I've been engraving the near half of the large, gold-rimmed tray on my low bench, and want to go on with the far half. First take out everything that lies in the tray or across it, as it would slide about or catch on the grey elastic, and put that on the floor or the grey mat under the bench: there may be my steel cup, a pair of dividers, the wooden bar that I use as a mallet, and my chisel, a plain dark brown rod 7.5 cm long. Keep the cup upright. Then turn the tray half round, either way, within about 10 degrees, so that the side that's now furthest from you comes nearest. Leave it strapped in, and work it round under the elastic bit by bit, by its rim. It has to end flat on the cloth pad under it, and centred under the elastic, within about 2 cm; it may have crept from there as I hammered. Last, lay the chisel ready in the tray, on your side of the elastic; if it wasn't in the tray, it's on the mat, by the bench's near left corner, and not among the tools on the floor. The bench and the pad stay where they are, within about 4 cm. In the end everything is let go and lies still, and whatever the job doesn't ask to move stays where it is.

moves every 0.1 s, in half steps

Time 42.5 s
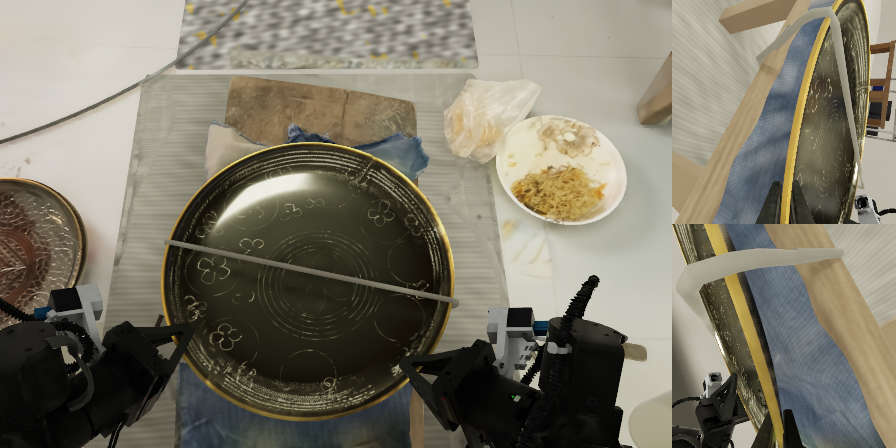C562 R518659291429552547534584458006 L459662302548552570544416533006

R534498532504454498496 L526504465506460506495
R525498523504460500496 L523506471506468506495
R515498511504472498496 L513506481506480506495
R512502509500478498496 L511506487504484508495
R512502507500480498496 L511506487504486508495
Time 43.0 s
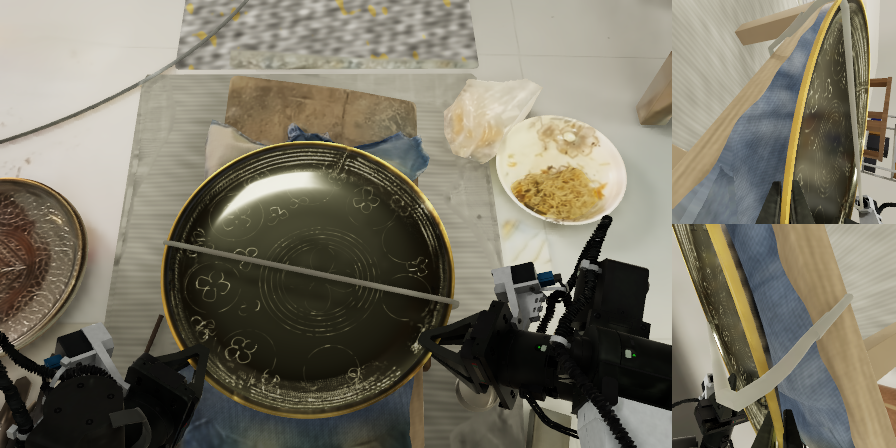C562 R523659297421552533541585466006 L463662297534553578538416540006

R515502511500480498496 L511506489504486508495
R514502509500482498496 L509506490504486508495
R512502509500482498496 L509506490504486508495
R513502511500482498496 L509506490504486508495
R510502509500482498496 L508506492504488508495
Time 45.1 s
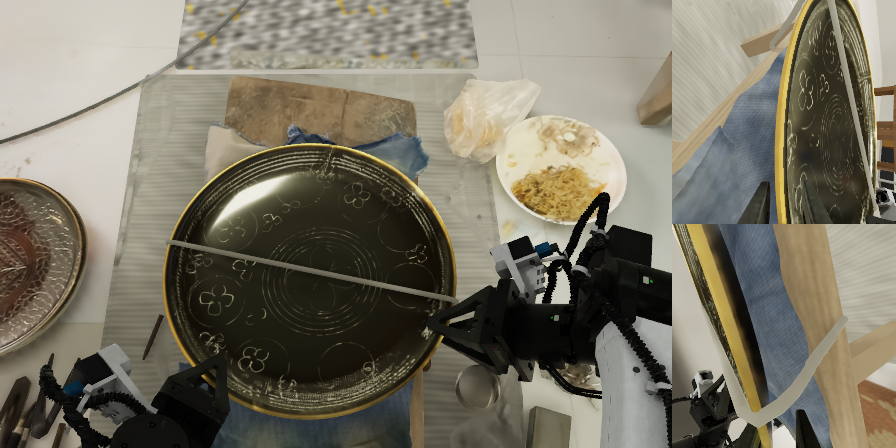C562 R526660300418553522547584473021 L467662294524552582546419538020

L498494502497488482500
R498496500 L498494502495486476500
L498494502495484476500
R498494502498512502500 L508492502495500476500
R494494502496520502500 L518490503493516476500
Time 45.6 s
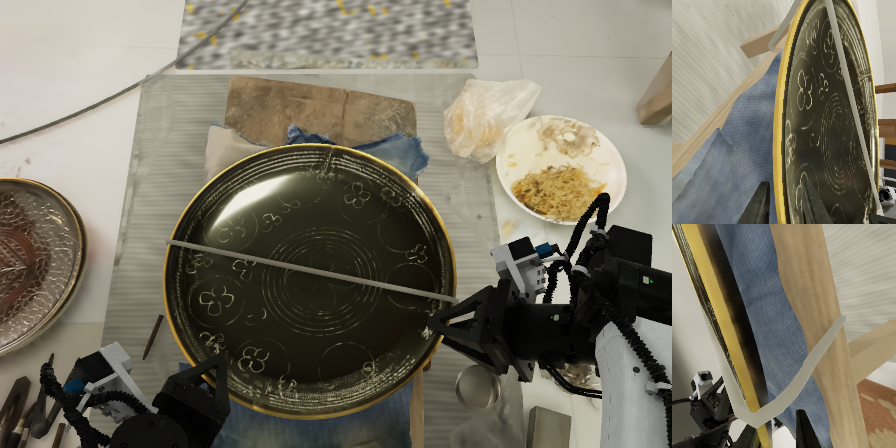C562 R526660300418553522546584471021 L467662294524552582546420537021

R488490495496530502512 L514486509495530478512
R479486487498538504511 L517482513497542480512
R471480477498546506509 L513478519499550482509
R467476474498550508500 L513476521501556482500
R467478474500554510500 L511474525503556482500
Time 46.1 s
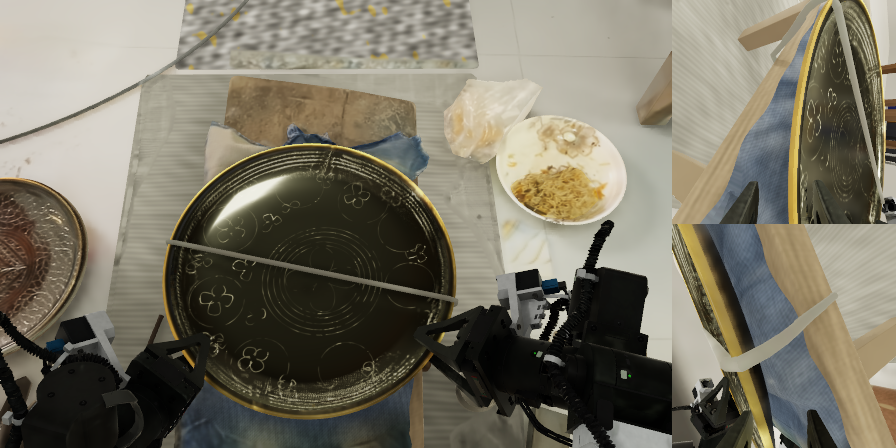C562 R522660295428556540542582460035 L461665300537555575550421534034

R469484478500556510500 L511466527505558482500
R471490483500560510500 L511460527507556482500
R475490489500562510500 L509462530507554484500
R480488497502566510500 L509470526503554484500
R484486501507570512500 L509474522499552484500
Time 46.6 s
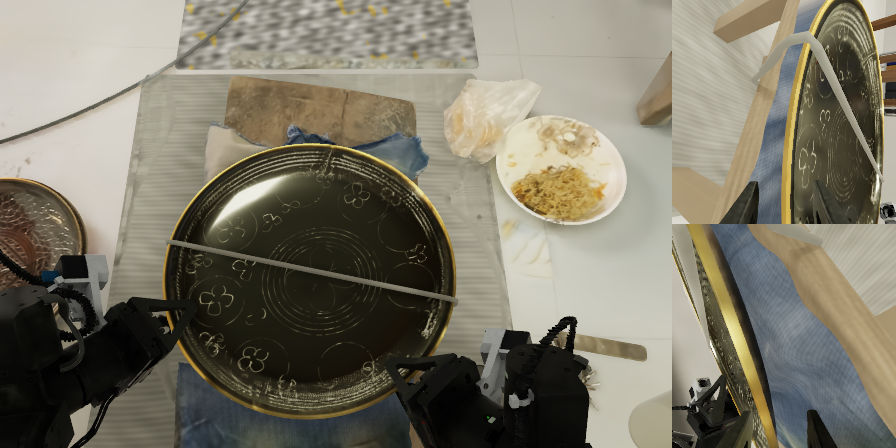C562 R513660287443557558530581450035 L457664310556554562557420518034

R482488503509570512495 L507480520497550482495
R484488503511570513495 L507486518493548482495
R476490499511554511488 L505488518491538480488
R470494495509538512491 L501486522489530481491
R470496493507526512495 L501486516489520481495
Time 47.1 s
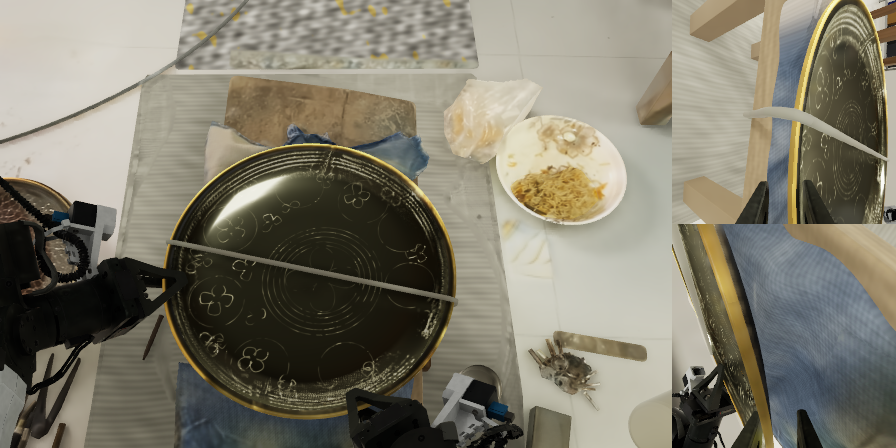C562 R502660281455556569522582447022 L454665320569555547561421503022

R484494503507522512492 L504482504489512481492
R496494510505518512492 L509482490487506479492
R503498512503514512500 L509482484485502479500
R502500508502510510500 L507488486483498479500
R500500506502506510500 L507488488483496479500
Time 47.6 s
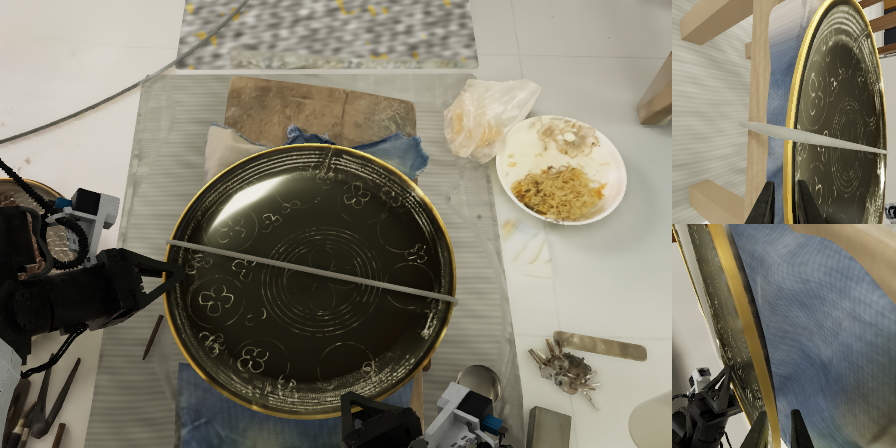C562 R501659281459554573516584447015 L454664321572554544561420498014

R498500504502504508500 L507488488481496479500
R496498502502502508486 L507488490483496481486
R496498500502500504486 L508490492487496485486
R500506498 L504494494492498490493
R500506498 L504494496500502498494
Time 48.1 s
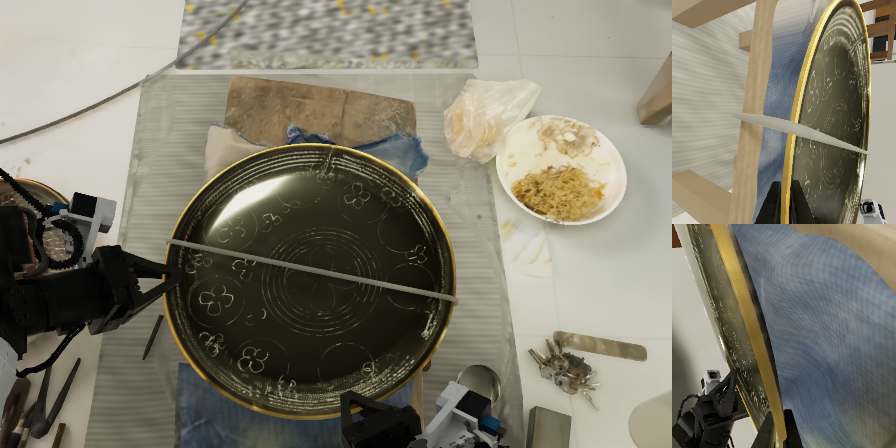C562 R500659282458552575513585448005 L454663320575551542553416507007

R500504498 L504494496502502500494
R500504498 L504496496
R518504505498484500496 L505496478502488502494
R539502512498470500496 L508494458502472502494
R551504518498454498496 L513496439502458502494
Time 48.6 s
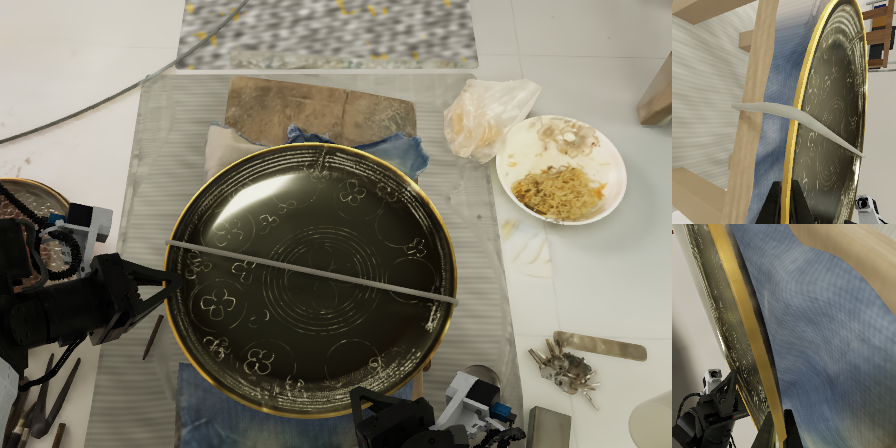C562 R504659283451552570517585450005 L455662316573550547551415512006

R551502519500448498496 L513498437504452506495
R547498526502448498496 L515498445504450506495
R548494532502448498496 L520500451504450506495
R546494538500448496496 L526502453504450506495
R544494540502446498496 L528502455504448506494
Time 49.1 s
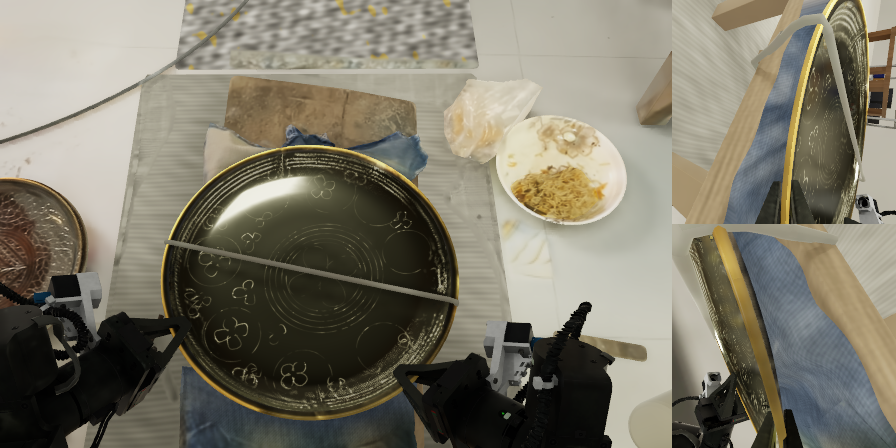C562 R516659289432552552532584457006 L458662304553552567546416529006

R538494538502450500496 L528502459504452506494
R530494533502454502496 L524502465504458504494
R521494523502462502496 L521502471506466504494
R512494509502472500496 L513504481506478504494
R508500506500478500496 L509504486506482506494
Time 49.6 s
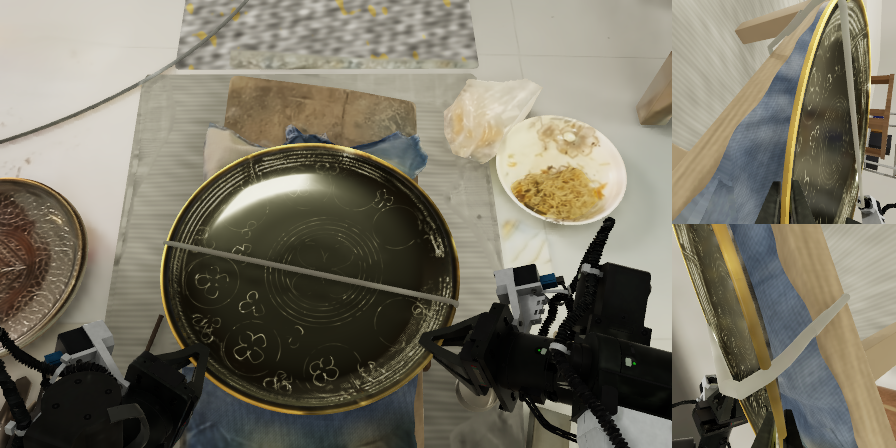C562 R523659297422552535541584465006 L463662297535553577539417540007

R508500508498480502496 L509504488506484506494
R508498510498480502496 L509502490506484506494
R507498512498480502496 L510502492506484506494
R506500510498480502496 L508502492506484506494
R506500510498480502496 L508502492506484508494
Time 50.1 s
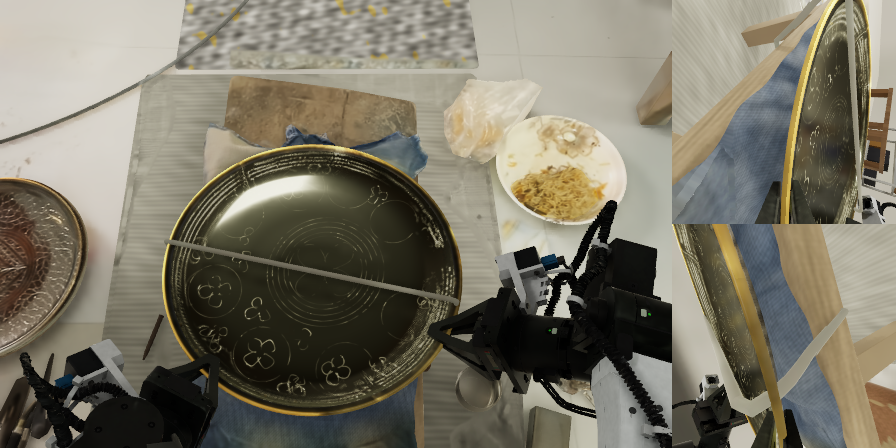C562 R525659299420553528545584469006 L466662295528553580535417543007

R506500510498482502496 L504502494506486508494
R502500506498486502496 L500500498506490508494
R500500502498492502496 L498496500508494508494
R500500500498494502496 L496496502508496508494
L496496502508498508494
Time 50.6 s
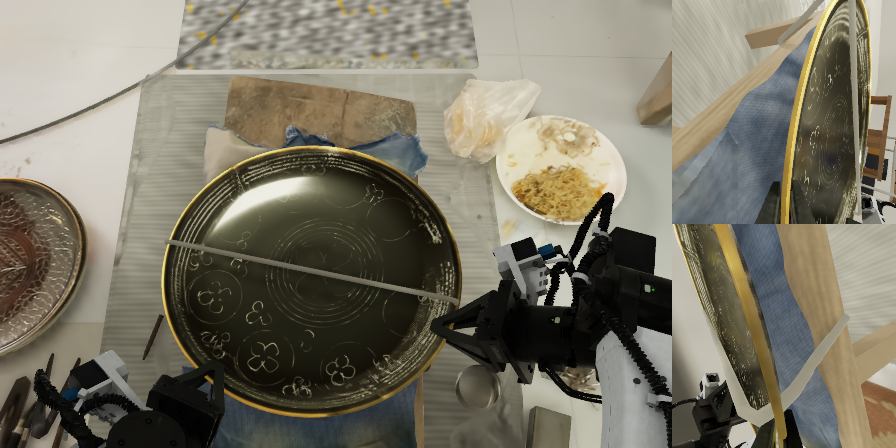C562 R526659300418553524546584472005 L467662293525553581533417545007

L496496504508498508494
L496496504508498508494
L496498504506498508494
L496498506506500508494
L496498506506500508494
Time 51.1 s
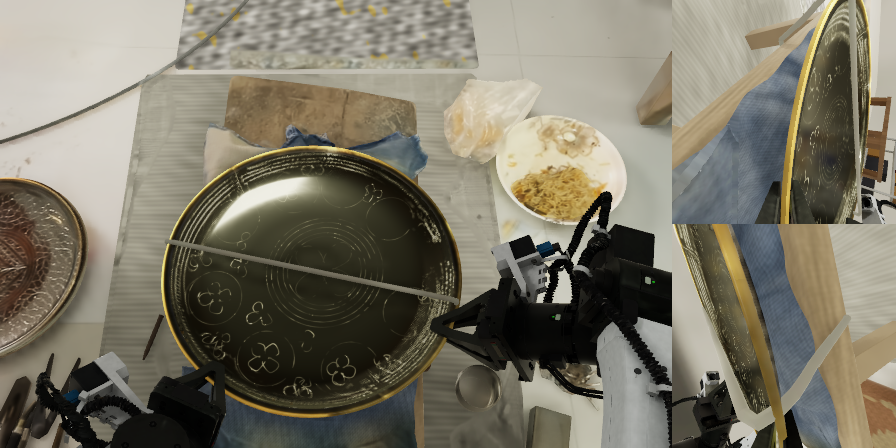C562 R526659300418552522546584472005 L467662293524553581533417545007

L496498506506500508494
L496498506506500508494
L496498506504500508494
L496498506504500508494
L496496504504500506494
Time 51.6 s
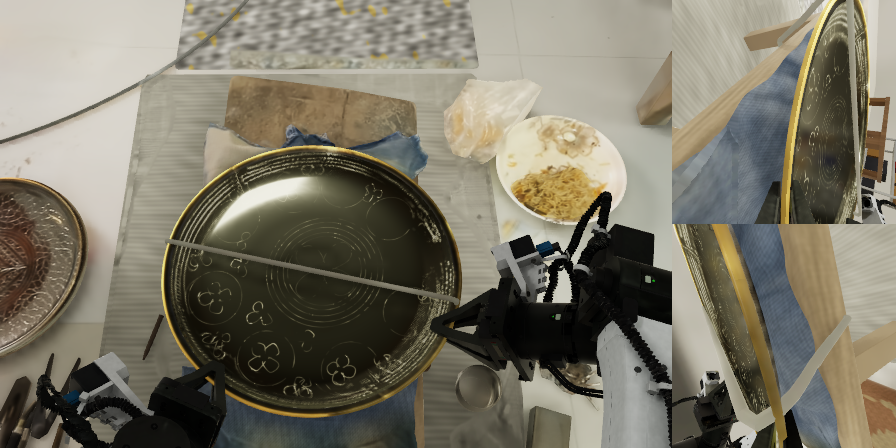C562 R526659300417552522546585473005 L467662293524552582533416544007

R500498500500500500517 L496496504504500506515
R500498500500500500517 L496496504504500504515
R500500500500500500513 L498496502502498498512
R498494500 L502496500497492484500
R498492498 L504500500493492478500
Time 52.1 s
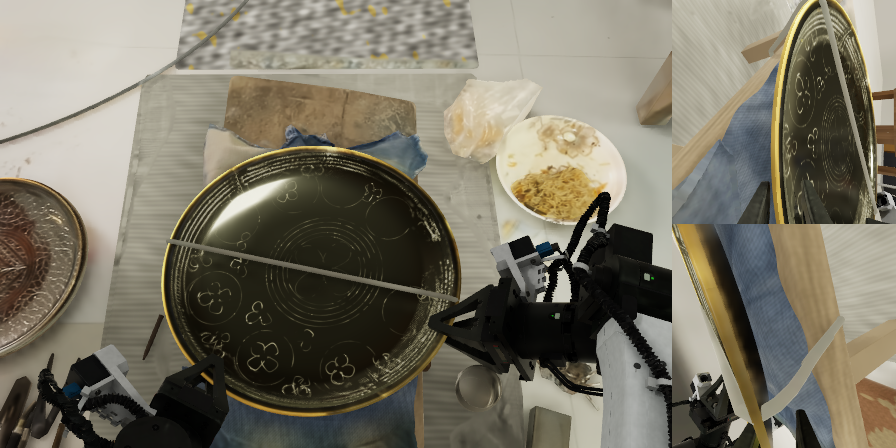C562 R526660300418553521547584472021 L466661294521551583545419538020

R498492498 L504500500493492478500
R494490500500510502500 L514498499493508478505
R492488502500520502500 L524496499493524478505
R486486497500532502512 L520490507495536482510
R481482489500540500512 L519490511497548486508
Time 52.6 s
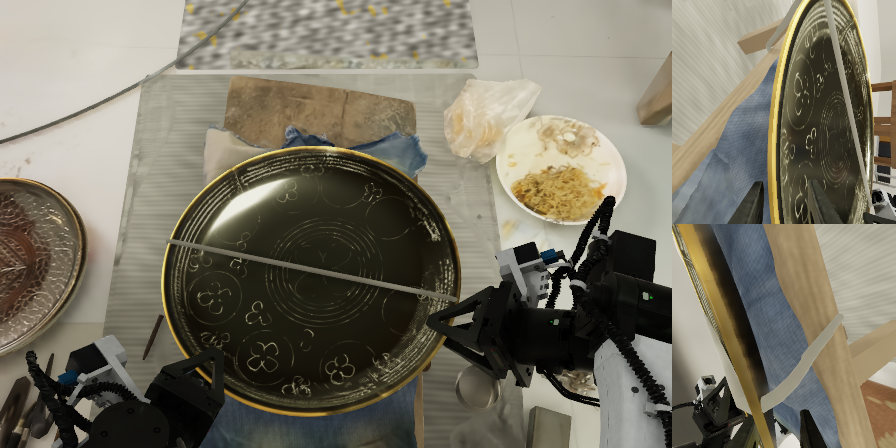C562 R525659299420553528544583467029 L465662296529552580544418537030

R475482483500546500509 L511488517499554488507
R475484485500552502500 L509484522501558488500
R477492487500558502500 L509486526501560488500
R480494491500562502500 L509478528503562488500
R482494499504566502500 L507468530507560488500
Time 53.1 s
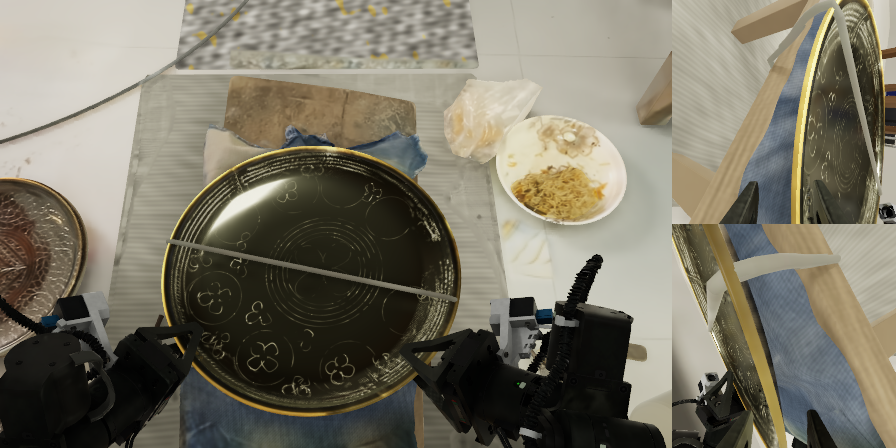C562 R517658290431556547536582455035 L459665304546555570551420530034

R486492505506570502500 L507464530509558488500
R491490512508574504500 L509470526505556488500
R497484518510578505500 L507476524501556486500
R495484518512578507494 L505484524497552486494
R493484516514576509494 L501490524495550486494
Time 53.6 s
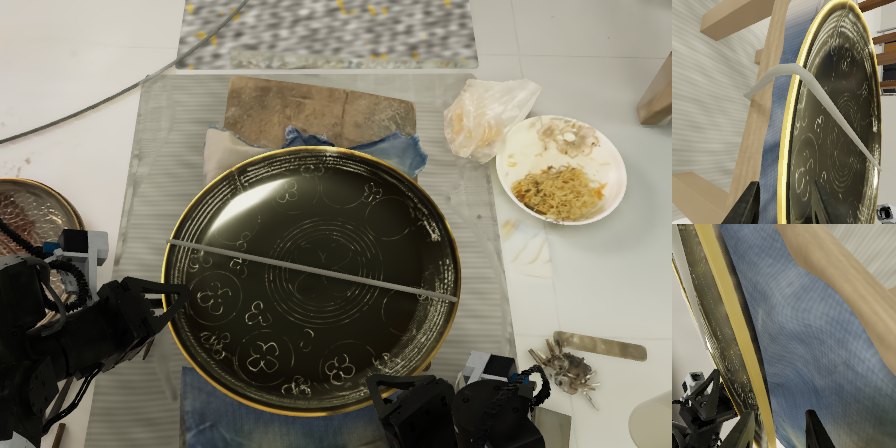C562 R508660284447559561528580447033 L455664314562554557558419513033

R481488511514558509489 L501492522493540484488
R472488507514542509492 L499490524491530484492
R483486513513532511495 L503488512491520482500
R497488518511526511492 L506484498489510483492
R505490524509522512492 L507484486489504483492
